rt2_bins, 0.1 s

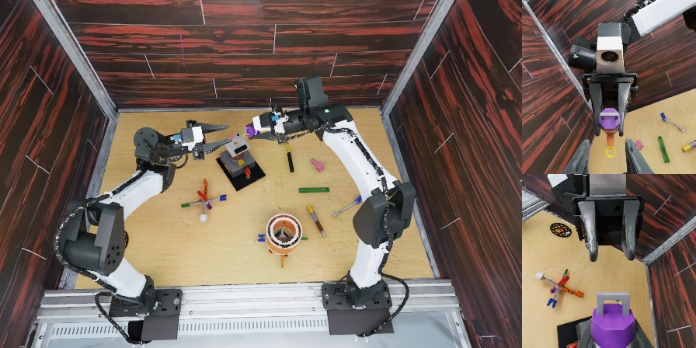R 378 -7 322, 2 94 -35, 87 16 47, 27. L 356 59 342, 12 -98 16, -86 -18 -49, 33. Camera -108 -8 936, 50 -3 -86, -3 -100 1

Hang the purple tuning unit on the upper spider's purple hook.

0 128 122 129 125 132 121 255 131 131 135 126 136 129 161
